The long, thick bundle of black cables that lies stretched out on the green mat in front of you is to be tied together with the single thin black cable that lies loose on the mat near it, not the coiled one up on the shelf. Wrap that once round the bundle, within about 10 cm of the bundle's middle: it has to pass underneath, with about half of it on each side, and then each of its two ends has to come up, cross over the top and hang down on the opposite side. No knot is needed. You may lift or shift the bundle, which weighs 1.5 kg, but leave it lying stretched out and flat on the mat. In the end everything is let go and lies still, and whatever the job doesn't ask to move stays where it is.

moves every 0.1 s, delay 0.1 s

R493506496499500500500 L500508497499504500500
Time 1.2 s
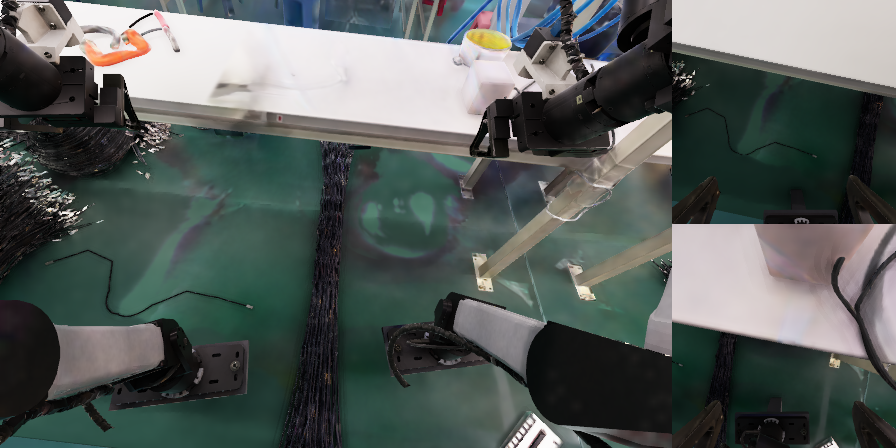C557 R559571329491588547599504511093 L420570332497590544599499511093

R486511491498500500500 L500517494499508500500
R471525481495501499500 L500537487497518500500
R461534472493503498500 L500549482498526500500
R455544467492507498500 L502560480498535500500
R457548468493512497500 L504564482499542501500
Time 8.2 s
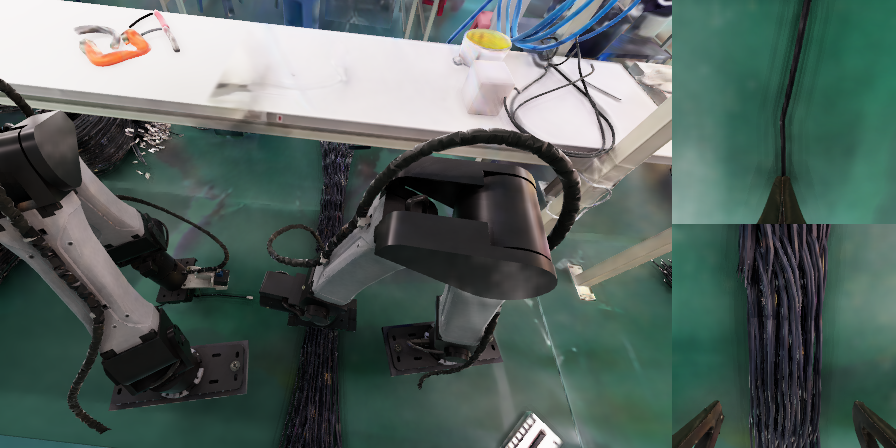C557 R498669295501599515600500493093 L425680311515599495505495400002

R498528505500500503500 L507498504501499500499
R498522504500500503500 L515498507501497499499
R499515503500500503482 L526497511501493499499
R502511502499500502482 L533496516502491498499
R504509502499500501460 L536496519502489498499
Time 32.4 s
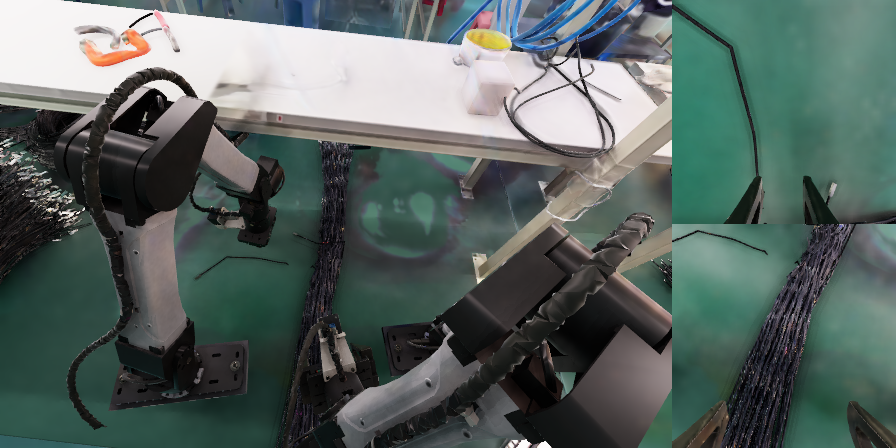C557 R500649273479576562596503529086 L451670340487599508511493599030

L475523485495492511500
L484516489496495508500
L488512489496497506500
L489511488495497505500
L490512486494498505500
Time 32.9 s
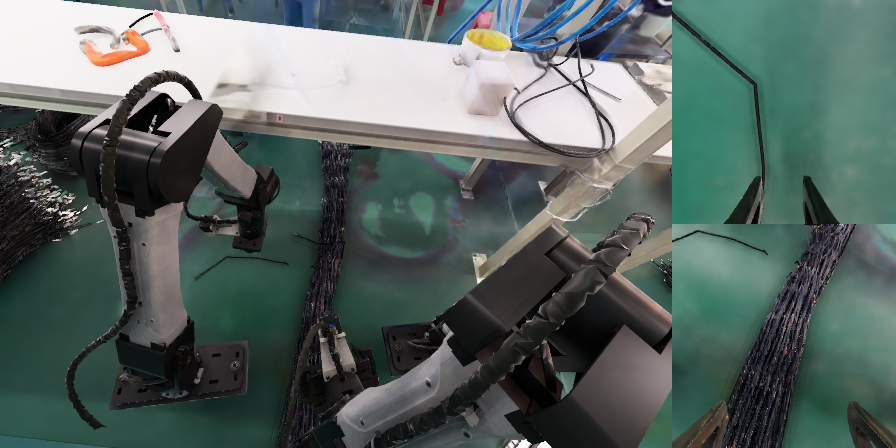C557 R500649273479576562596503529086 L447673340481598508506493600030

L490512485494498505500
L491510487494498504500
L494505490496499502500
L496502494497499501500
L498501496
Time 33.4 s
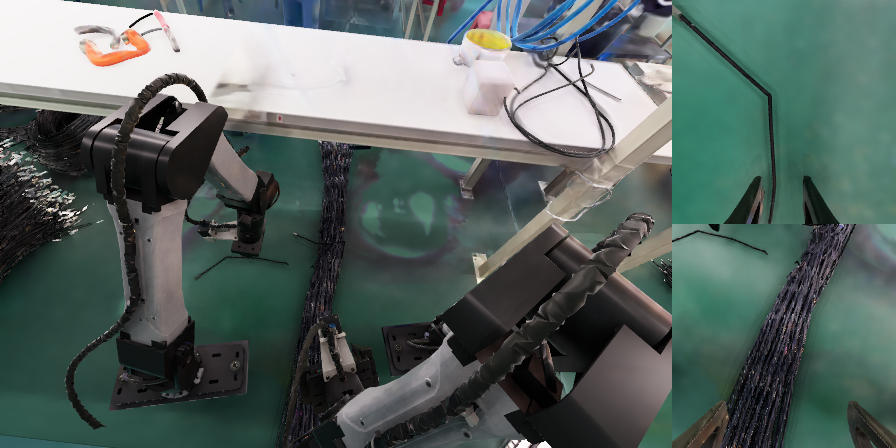C557 R500649273479576562596503529086 L445676337478597504504497600030

L499500497
L500500498
hold
hold
hold
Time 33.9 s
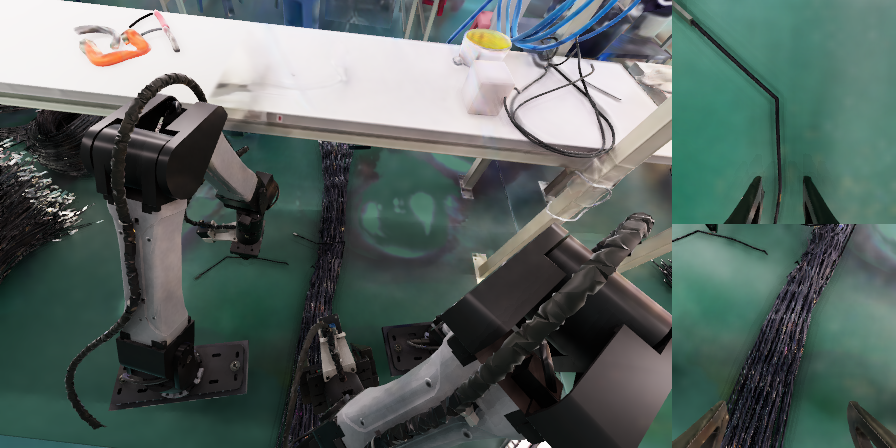C557 R500649273479576562596503529086 L445676336477597502504499600030

hold
hold
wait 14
L501503499
L501506498500499500500
L501508497
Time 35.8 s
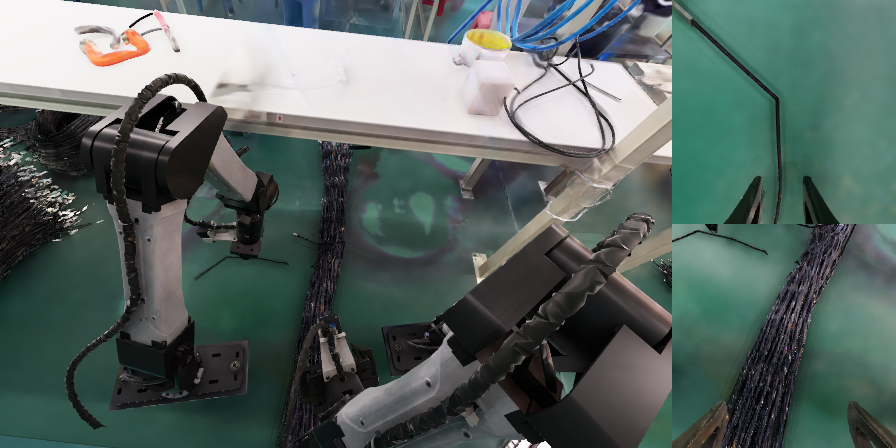C557 R500649273479576562596503529086 L445676336477597502504499600030

L501509496501498500500
L501509498
L501510498
L502511499
L502511499
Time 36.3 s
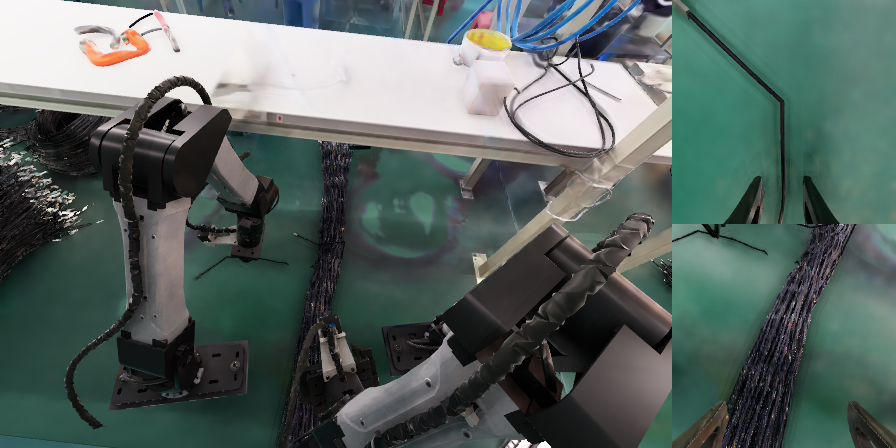C557 R500649273479576562596503529086 L444679335477597502502499600030

L501511499
L502510500
L502510500
L500500500500500500500
hold
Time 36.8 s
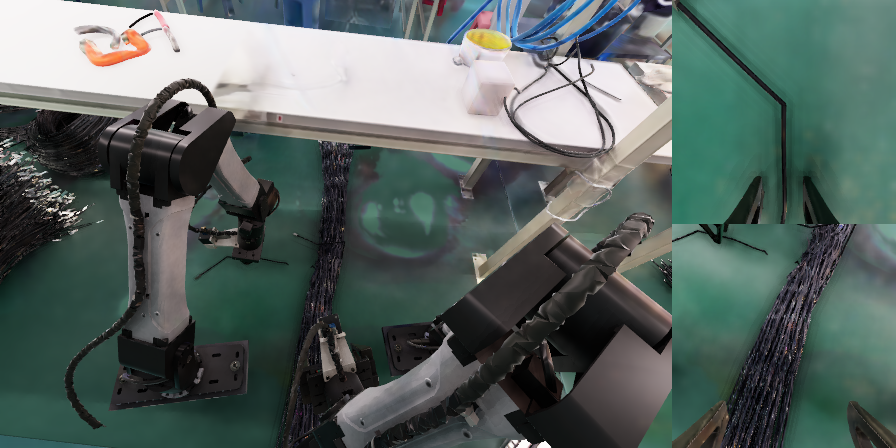C557 R500649273479576562596503529086 L444681335477597501502499600031

L500499500
L501498500
L501497500
L501497500
L501497499
L501497499500500500469
L501498499500500500469
L501498500500500500489
L501498501
L501498501
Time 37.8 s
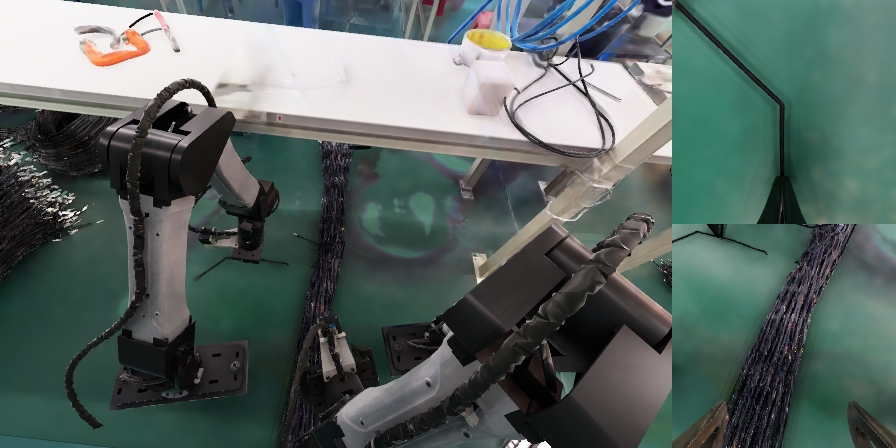C557 R500649273479576562596503529086 L444681334477597501502500600002

L501498502
L502490502501503501499
L504482501501506503499
L510464500502514507499
L516451498502522511499
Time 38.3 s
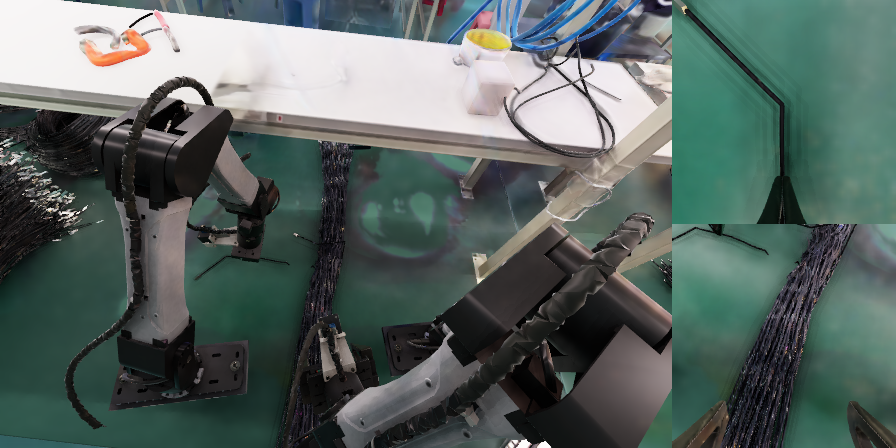C557 R500649273479576562596503529086 L445676335476597503505498600002

L524448494502528513499
L528452491501530513499
L519466489499525513499
L509477490498519512499
L499488495498511509499
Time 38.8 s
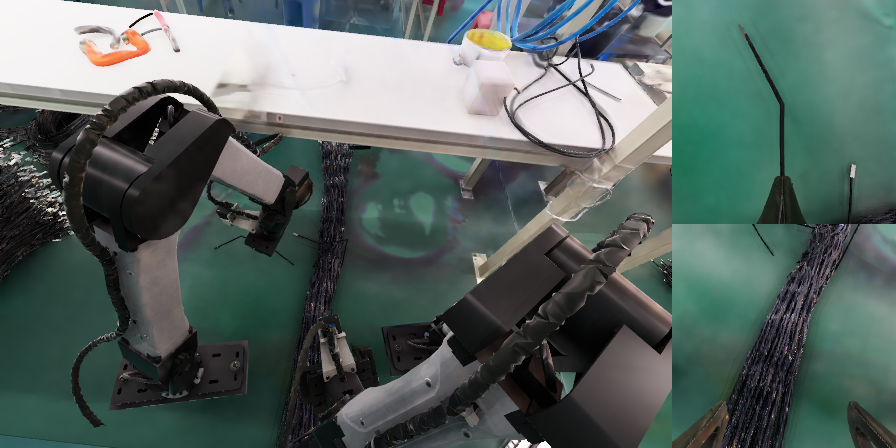C557 R500649273479576562596503529086 L458658334469594516538496593002

L495493500499506507499
L495495503501504505498
L497495504502503503498
L497496505502503503498
L497496505502502502499
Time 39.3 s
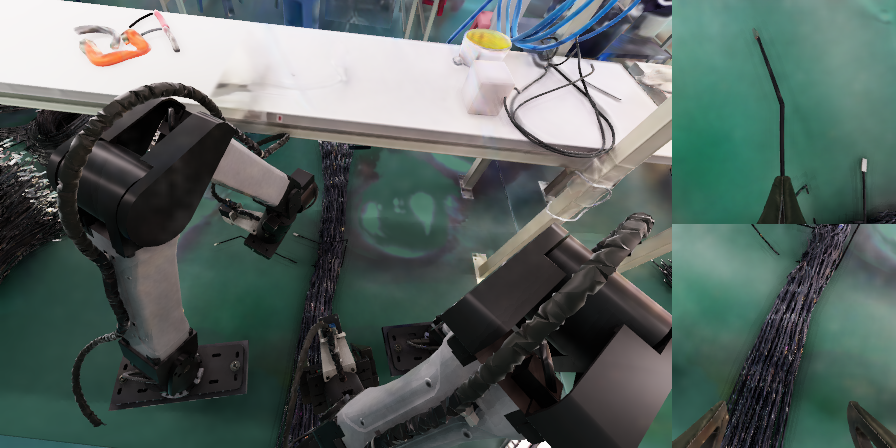C557 R500649273479576562596503529086 L457657333466593516540499591002

L498497504501502502498
L499498503
L500498503
L500499502
L501499502
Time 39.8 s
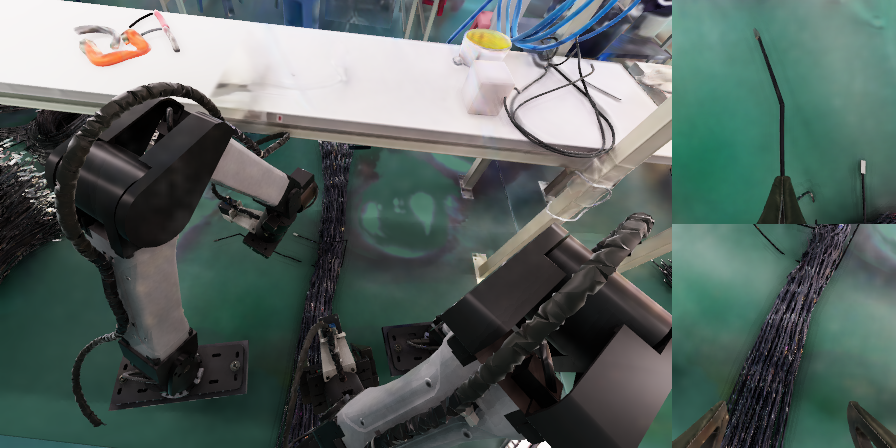C557 R500649273479576562596503529086 L456657334465592517542500591002

L502499502
L502499502
hold
hold
hold
